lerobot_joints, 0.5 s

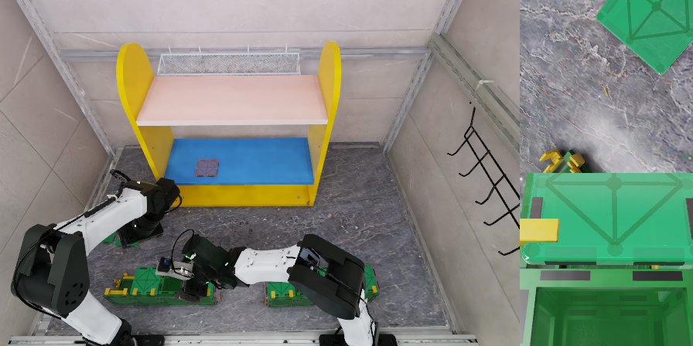R joints 66 113 66 1 -17 -16, 159 175 77, 1 74 -67, 100 -1 0, 81. L joints -17 96 66 -70 -33 -54, 268 316 123, 3 54 -84, 58 -70 -43, 65. Camera -123 -52 888, 64 0 -77, -1 -100 -1
{"right_j1.pos": 66.0, "right_j2.pos": 113.3, "right_j3.pos": 66.5, "right_j4.pos": 1.5, "right_j5.pos": -17.3, "right_j6.pos": -15.9, "right_grip.pos": 87, "left_j1.pos": -17.0, "left_j2.pos": 95.8, "left_j3.pos": 66.1, "left_j4.pos": -70.1, "left_j5.pos": -32.9, "left_j6.pos": -54.5, "left_grip.pos": 69}

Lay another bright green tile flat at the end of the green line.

{"right_j1.pos": 66.0, "right_j2.pos": 113.2, "right_j3.pos": 66.4, "right_j4.pos": 2.0, "right_j5.pos": -17.8, "right_j6.pos": -16.1, "right_grip.pos": 73, "left_j1.pos": -15.1, "left_j2.pos": 75.2, "left_j3.pos": 64.2, "left_j4.pos": -84.6, "left_j5.pos": -4.5, "left_j6.pos": -98.4, "left_grip.pos": 69}
